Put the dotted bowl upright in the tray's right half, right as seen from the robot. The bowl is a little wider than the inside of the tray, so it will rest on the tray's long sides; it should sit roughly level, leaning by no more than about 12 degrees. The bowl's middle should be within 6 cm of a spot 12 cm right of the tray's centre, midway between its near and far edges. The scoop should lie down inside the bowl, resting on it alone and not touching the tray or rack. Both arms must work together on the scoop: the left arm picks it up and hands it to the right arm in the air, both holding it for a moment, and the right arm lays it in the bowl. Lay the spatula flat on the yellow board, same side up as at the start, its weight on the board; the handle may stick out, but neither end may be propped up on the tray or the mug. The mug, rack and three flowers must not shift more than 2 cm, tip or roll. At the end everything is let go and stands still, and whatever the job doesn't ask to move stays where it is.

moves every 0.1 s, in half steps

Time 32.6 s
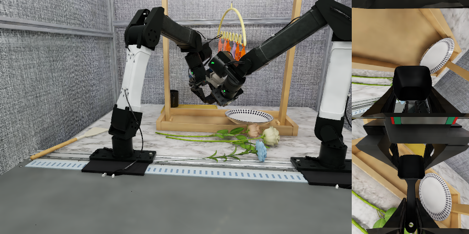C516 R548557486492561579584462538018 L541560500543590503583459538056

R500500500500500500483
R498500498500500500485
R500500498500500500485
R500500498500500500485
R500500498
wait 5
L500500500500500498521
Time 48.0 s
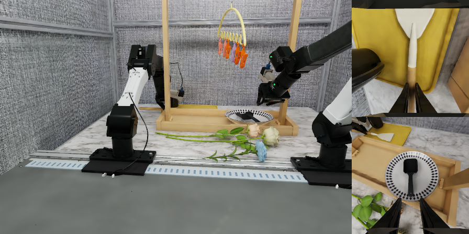C516 R590560487480571567597507522037 L490588565515595526498527404013

L496498499
L498498498
L498498498
hold
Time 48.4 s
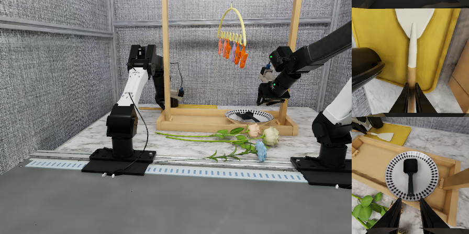C516 R590560487480571567597507522037 L489588565515595526498527404013

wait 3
L500498498500500498515
L500498498500500498515
L500500498500500498512
hold
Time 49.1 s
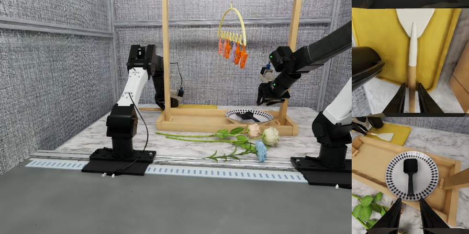C516 R590560487480571567597507522037 L489588565515595526498527404025

L504500497
L504500497
L502470491
L500440490504500499500
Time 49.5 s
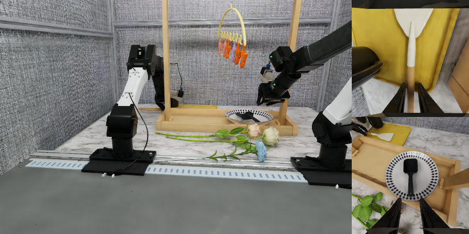C516 R590560487480571567597507522037 L489588565515596525498526403025

L494410481505500497500
L489382478507502494500
L472384463505502497500
L457402452
